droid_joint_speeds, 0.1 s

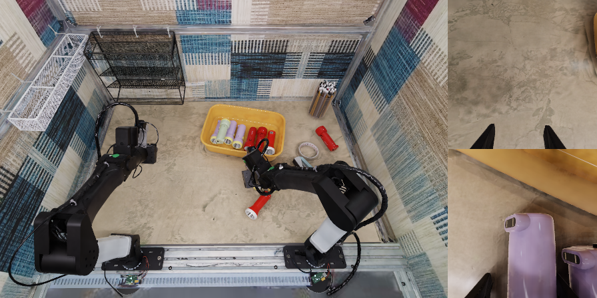R joints 38 94 43 -10 13 21, 305 -120 15, 50 11 -86, 23 -97 1, 56. L joints -4 71 46 -20 0 0, 356 277 140, 70 -6 -71, -9 -100 0, 47. Camera -158 -4 892, 56 0 -83, -1 -100 -1

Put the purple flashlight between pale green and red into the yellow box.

[0.01, 0.02, 0.01, -0.04, 0.02, 0.02, 0.40, 0.00, 0.00, 0.00, 0.00, 0.00, 0.00, 0.50]
